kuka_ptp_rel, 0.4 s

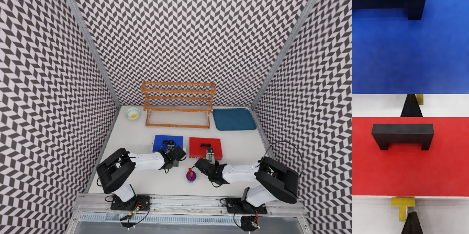R joints 58 86 27 -4 38 50, 232 -132 29, 70 -3 -71, -3 -100 2, 0. L joints -53 91 43 -22 -24 -46, 243 99 38, 50 -1 -86, -4 -100 -1, 0. Camera -139 46 908, 64 3 -77, 3 -100 -1

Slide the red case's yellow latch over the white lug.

R: PTP_REL {A1 -0.05, A2 0.02, A3 -0.01, A4 -0.13, A5 -0.07, A6 0.26}
